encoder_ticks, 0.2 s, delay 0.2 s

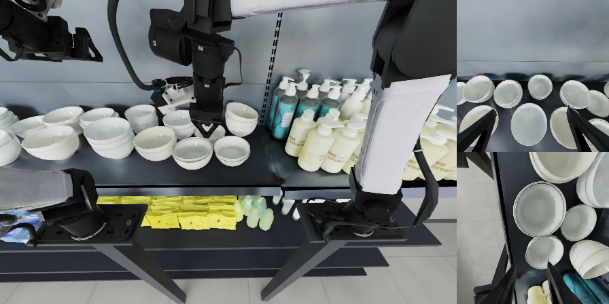R joints 67 108 102 -74 8 -22, 170 46 166, 18 11 -98, 98 -2 18, 39. L joints 18 52 65 -49 15 10, 274 357 299, 82 1 -57, 2 -100 0, 92. Camera -174 2 389, 75 -3 -66, -2 -100 2
2814,3280,3209,1204,2136,1794,39,2258,2641,2785,1487,2213,2165,92

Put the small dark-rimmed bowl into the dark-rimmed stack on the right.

2871,3346,3251,1195,2174,1771,38,2258,2641,2785,1487,2213,2165,92
